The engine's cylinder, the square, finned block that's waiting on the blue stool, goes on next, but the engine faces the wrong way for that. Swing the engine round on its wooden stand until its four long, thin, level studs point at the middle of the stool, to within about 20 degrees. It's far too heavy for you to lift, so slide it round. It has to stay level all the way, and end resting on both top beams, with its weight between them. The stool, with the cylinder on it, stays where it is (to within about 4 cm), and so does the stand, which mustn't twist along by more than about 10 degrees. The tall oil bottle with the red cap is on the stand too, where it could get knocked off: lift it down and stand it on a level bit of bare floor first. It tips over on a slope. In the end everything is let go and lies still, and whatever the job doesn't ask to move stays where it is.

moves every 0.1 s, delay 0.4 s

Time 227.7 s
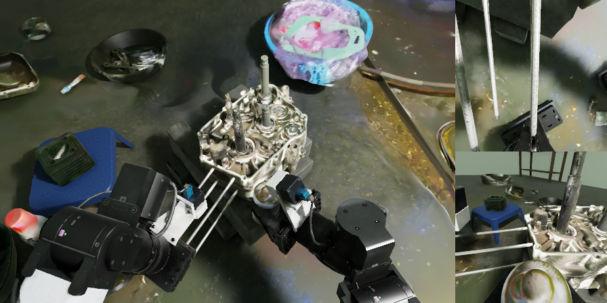C554 R507626320427516566566492575046 L474638292521596520583493445004

R489492496502494502490 L498491504504499500497
R489492496502494502490 L498491504504499500496
R489492496502494502490 L498491504504499500497
R489492496502494502490 L498491504504499500497
R486489493503492503490 L497486511509497500497
R482486490503489504490 L495480517513496501497
R479484487504487504490 L493475523517495502497
R477481484505485505490 L492470528521494502496
R477481484505485505490 L492471528520495501496
R477482484505485505490 L492471527519495501496
R477482484505485504490 L492472527519495500496
R477482484505485504490 L492472527518495500496
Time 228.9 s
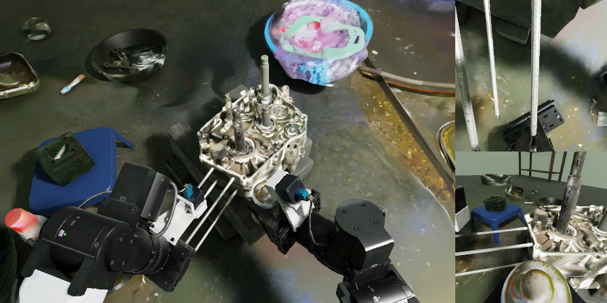C554 R507626320427516566566492575046 L473637293519596521583496444004

R477482484505485504490 L493472527518495500496
R477482484505485504490 L493473526518495500496
R477482484505485504490 L493473526518495499496
R477482484505486504490 L493473526517496499496
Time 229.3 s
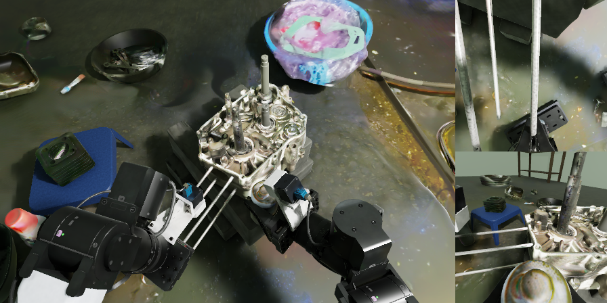C554 R506625320427515567566493574046 L472637293518596523583498444004

R477482484505486504490 L493473526517496499496
R477482484505486504490 L493473526517496499496
R478482484505486504490 L494474526517495499496
R478482484505486504490 L494474525517495499496
